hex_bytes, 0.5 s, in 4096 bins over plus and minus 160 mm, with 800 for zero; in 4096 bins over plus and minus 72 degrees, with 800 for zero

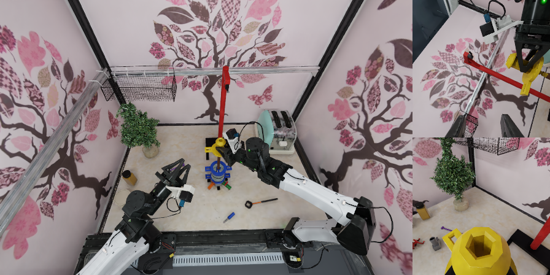R 58 576 435, -70 29 66, 69 2 72, 28. L -86 526 314, 62 -26 74, 42 91 -3, 35. Camera 894, -1 76 65, 100 1 0

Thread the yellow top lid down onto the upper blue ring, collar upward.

7FA8008098047FA7FFFFF800800800800800800970
